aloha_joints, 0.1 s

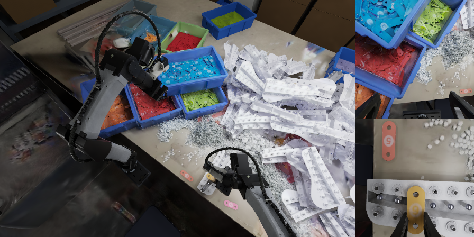R joints 42 94 58 -40 -19 -51, 203 -49 49, -6 39 -92, 99 11 -2, 23. L joints 12 78 99 -85 7 11, 276 347 294, 45 -2 -89, -2 -100 1, 93. Camera -8 -3 823, 39 32 -87, 64 -77 0
[0.205, 1.355, 1.719, -1.478, 0.116, 0.196, 1.00, 0.742, 1.649, 1.013, -0.703, -0.331, -0.896, 0.25]

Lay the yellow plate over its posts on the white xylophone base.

[0.205, 1.355, 1.719, -1.478, 0.116, 0.196, 1.00, 0.747, 1.638, 1.010, -0.691, -0.330, -0.883, 0.20]
